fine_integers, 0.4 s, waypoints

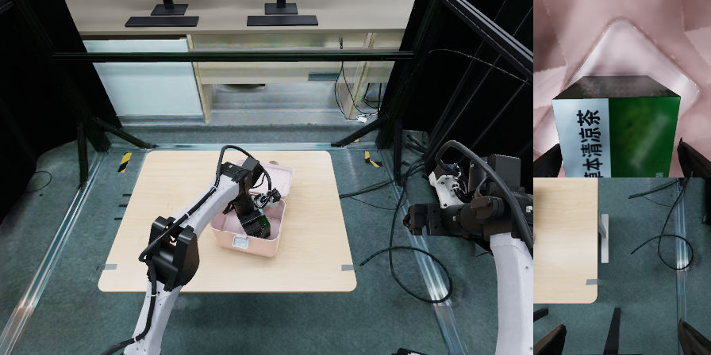R 274 -357 315, 48 1 -88, -1 -100 -2, 92. L 420 58 75, 0 -18 -98, -90 -42 8, 92. Camera -51 7 866, 64 0 -77, -1 -100 -1
27431,-35684,31502,-30277,284,-7812,9180,41997,5804,7466,25223,-15948,1440,9180

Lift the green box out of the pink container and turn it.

27431,-35684,31513,-30276,285,-7820,9180,41997,5804,7066,25357,-15966,1343,7679
